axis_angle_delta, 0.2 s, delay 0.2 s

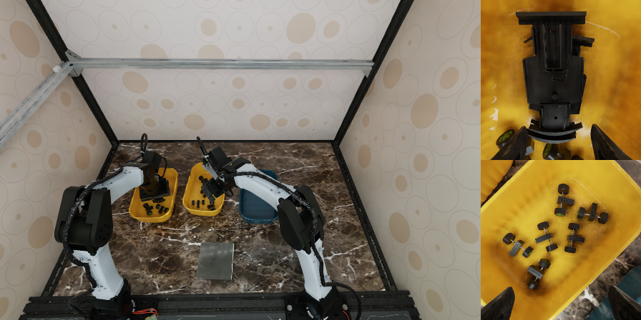R 392 23 103, 34 28 -90, 64 -77 0, 93. L 400 271 39, 25 5 -97, 25 -97 1, 63. Camera -116 -44 866, 65 -2 -76, -2 -100 2

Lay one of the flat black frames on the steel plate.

right position: 0.0 0.0 0.0
left position: 0.0 0.0 0.0; rotation: -0.14 0.20 -0.97 0.1; gripper: 5.1
